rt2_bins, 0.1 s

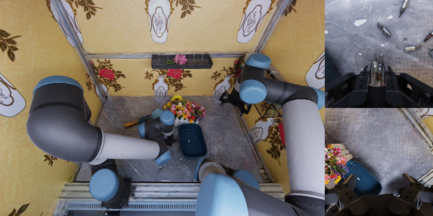R 329 -310 317, -1 -1 -100, -67 -74 1, 85. L 279 26 46, 0 1 -100, 25 97 1, 20. Camera -120 36 880, 64 2 -77, 1 -100 -2

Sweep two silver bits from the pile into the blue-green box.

0 128 128 128 128 128 128 0 128 127 132 128 128 128 255
